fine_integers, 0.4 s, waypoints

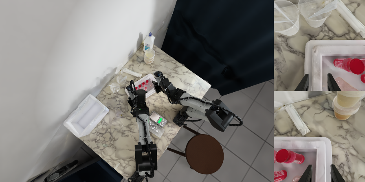R 297 -272 62, 74 -20 -64, -30 -95 -6, 28. L 353 -97 60, 59 -24 -77, -32 -95 4, 29. Camera 214 39 1088, 13 -17 -98, -78 -62 0
29724,-27236,6153,27391,-4573,12912,2826,35345,-9708,6027,27919,-4381,9809,2869

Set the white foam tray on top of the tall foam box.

30207,-27424,6210,26964,-4707,13371,2828,35350,-9741,6040,27901,-4386,9810,2818
